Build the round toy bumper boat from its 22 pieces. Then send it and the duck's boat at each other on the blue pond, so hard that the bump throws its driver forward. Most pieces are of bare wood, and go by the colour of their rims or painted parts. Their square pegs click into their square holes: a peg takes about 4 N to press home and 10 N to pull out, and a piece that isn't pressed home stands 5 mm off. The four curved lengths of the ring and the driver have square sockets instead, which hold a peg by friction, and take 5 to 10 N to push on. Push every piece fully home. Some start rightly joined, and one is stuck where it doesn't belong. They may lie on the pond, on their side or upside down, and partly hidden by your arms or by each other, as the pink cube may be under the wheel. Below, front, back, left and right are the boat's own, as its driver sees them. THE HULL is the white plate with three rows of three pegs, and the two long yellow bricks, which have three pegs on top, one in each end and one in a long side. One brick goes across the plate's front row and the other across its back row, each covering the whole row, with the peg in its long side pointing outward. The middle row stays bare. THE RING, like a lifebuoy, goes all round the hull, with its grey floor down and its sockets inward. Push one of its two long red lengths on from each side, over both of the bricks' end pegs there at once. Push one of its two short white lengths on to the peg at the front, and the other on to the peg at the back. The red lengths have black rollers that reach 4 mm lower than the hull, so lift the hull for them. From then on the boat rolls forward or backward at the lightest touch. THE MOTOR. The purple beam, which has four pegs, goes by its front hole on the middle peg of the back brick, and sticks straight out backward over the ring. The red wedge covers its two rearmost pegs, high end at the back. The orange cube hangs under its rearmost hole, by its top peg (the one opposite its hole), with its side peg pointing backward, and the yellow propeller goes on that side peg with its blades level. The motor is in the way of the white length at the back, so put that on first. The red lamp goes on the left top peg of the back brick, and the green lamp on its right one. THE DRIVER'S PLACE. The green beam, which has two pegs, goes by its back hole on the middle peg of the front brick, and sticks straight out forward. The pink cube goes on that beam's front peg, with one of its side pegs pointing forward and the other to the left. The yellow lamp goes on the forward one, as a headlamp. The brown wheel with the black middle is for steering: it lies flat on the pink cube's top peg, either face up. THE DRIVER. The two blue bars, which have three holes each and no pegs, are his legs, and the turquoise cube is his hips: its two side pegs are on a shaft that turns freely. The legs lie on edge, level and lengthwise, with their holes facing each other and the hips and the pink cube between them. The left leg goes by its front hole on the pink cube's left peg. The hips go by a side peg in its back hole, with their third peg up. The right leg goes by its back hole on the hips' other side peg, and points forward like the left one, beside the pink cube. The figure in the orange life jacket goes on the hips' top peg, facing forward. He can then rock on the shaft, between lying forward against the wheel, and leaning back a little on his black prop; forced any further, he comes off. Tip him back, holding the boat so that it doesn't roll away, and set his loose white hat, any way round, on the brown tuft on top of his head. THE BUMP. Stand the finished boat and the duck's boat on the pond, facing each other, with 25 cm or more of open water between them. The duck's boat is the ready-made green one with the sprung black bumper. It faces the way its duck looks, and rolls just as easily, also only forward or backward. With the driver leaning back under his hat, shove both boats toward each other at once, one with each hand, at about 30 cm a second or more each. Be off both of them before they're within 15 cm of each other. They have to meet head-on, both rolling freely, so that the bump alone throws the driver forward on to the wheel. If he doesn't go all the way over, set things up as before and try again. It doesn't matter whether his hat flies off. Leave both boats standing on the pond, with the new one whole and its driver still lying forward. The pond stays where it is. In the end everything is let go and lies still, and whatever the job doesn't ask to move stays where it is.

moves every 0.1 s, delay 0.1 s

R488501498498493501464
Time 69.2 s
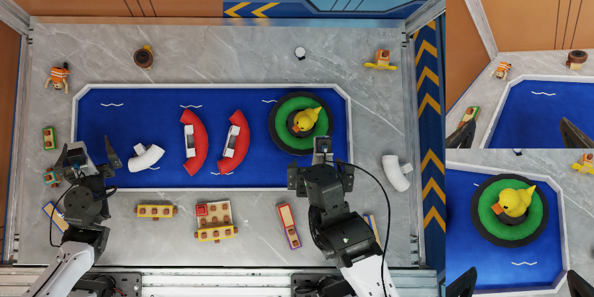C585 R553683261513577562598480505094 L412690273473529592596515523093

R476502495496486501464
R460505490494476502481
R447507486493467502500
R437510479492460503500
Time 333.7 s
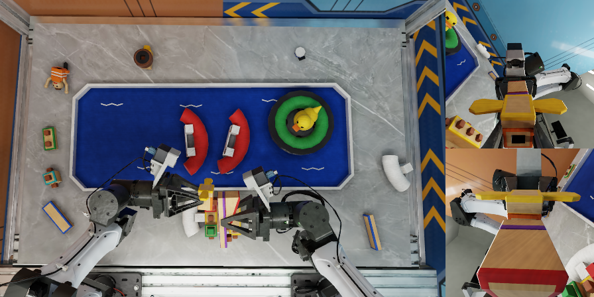C585 R496669228400500497498589546031 L488665238600492494491409459031

R501503497 L500501512499495500490
R501504496499497499490 L499501511499495500490
R501504495498497499490 L499501511499495500490
R501504495499497499490 L499501510499495500490
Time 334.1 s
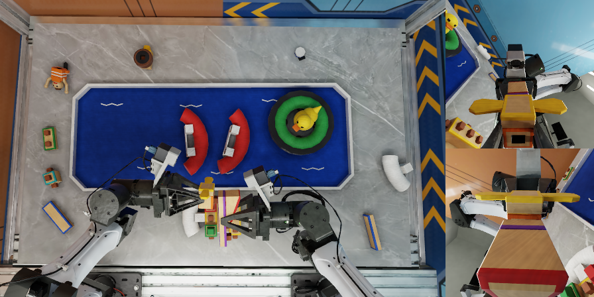C585 R496669228400500498499589546031 L488665239600492495491409459031

R501504495499497499490 L499501510499495500490
R501503495499497499490 L499501510499495500490
R501503495499497499490 L499501510499495500490
R501504494498497499490 L499501510499495500490
R501503494499496499490 L499501509499496500490
R501503493499496499490 L499501508499496500490
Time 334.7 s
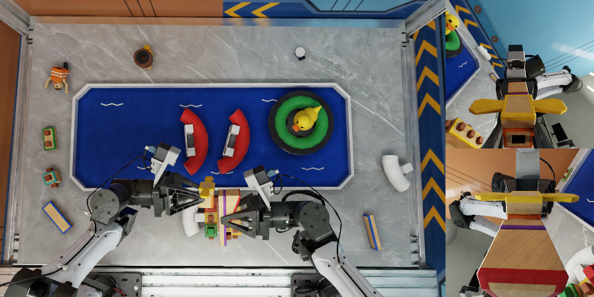C585 R496669229400500499499589546031 L488665239600492496491409459031

R501503493499496499490 L499501508499496500490
R501503493499496499490 L501500506500496500490
R500502493500496499490 L502500503500496501490
R499501493500496500490 L504500501500497501490
R498500494501496500490 L505499499500497501490
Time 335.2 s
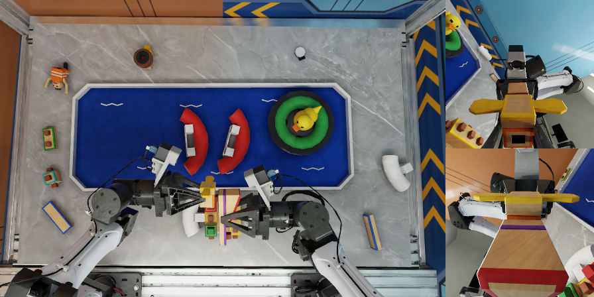C585 R496670229400500499500589545031 L489665240600493497492409460031

R498499494501496500490 L505499497501498502490
R497499491501495500490 L506498496501497502490
R496500489501494500490 L508498495501497502490
R495500487501493500490 L509498494502497502490
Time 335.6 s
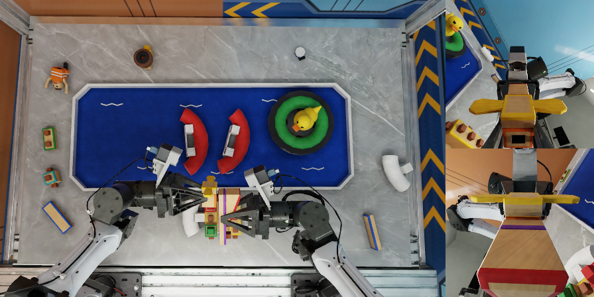C585 R496670229400500500500589546031 L490665240600495500495409460031

R495500487501493500490 L507499494502498502490
R494500484501491500490 L507498492
R493500482500489500490 L509499491502501500490
R500500500500500500490 L500500500500500500490
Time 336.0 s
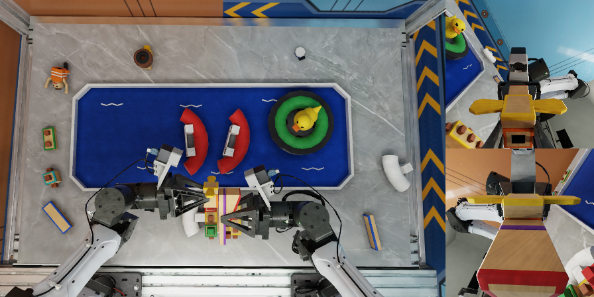C585 R496669229400500500500589546031 L491664240600496501497409459030

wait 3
R500501502499501500490 L501498497501502500490
R501503504499502499490 L501496494502503499490
R501504506498503499490 L501495493503503499490
R502505508498504499490 L501494491504504499490
R502505508498504499490 L501494492503504499523
R501505507498504499490 L501495492503504499523
R501505507498504499490 L501495492503504499521
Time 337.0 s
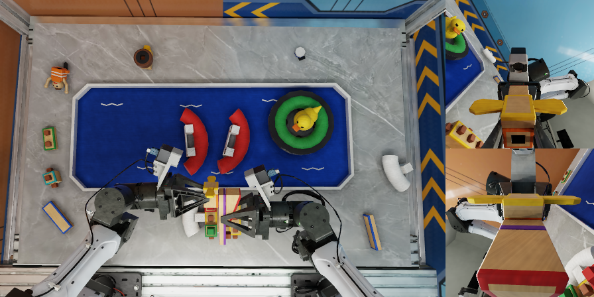C585 R496669229400499500499588547031 L491664241600496504498409459051

R502505508497504499490 L501495488504507499500
R503505509497505498490 L501495486504508499500
R503506509497505498490 L501495486504508499500
R503506509497505498490 L501495486504508499500
R503505509497504498490 L490494488505506499500
R503505508497504498490 L480493491507504499500
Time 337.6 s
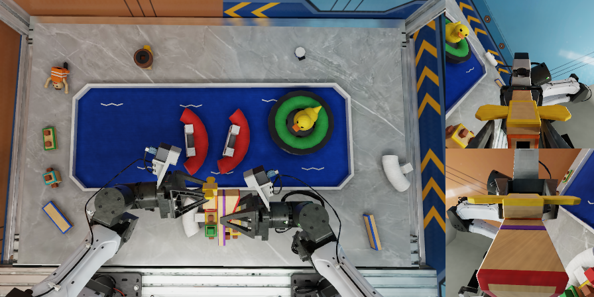C585 R496669229400499499499588547031 L491664241600496505498409459052

R503505507498504499490 L470485511512493500500
R503505507498503499490 L464477529517482501500
R503505506498503499490 L459469539522474503500
R502505506498503499490 L456467547524468506500
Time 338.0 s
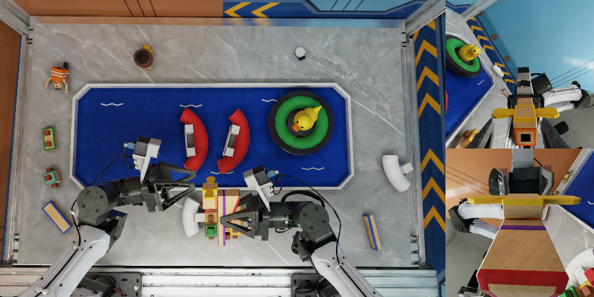C585 R496669229400499499499588547031 L482660249598495519505413450052

R502505505498503499490 L449468548524464509500
R502505505498503499490 L445470546523462512500
R503505505498502498490 L447475537519466514500
R503505505498502498490 L450478530516469514500
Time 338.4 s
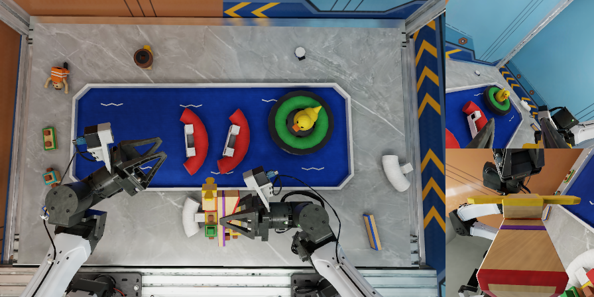C585 R495669228400499498498588548031 L464649268580492559538430440052

R503505505498502498490 L461484520511477513500
R503504505498503499490 L470489513508482511500
R503504505498503499490 L487495504504492508500
R503504505498503499490 L499499497502499505500
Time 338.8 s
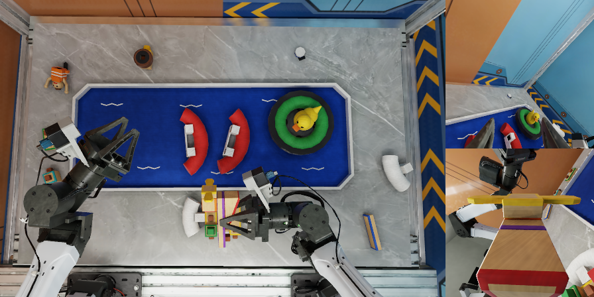C585 R495669228400499497498588548031 L452647276563494577560440447052

R503504505498503499490 L504498493502504503500
R503504505498503499490 L506496492502505502500
R503504506498503499490 L507494491503506501500
R503504506498503499490 L507494491503506501500
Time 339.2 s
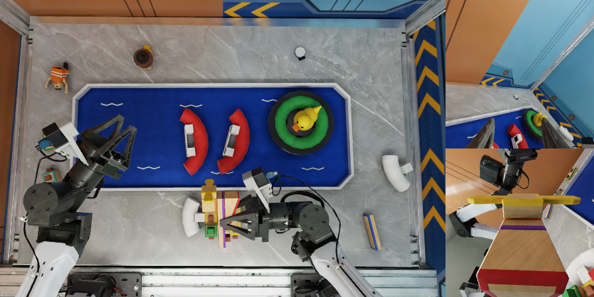C585 R495668227400499497497588548031 L451648277562496578562441448052

R503504506498503499490 L507494491503506501500
R503504506498504499490 L507494491503506501500
R503504507498504498490 L507494491503506501500
R503505507498504498490 L507494491502506501500
R503505507498504498490 L507494491502506501500
R503504507498504499490 L507494491502506500500
R503504507498504499490 L506494491502506500500
R503504507498504499490 L506494492502505500500
R503504507498504499490 L506494492502505500500
R503505507498504498490 L506494491502505500500
R503505507498504498490 L506494491502506500500
R502504505498503499490 L506494491502506500500
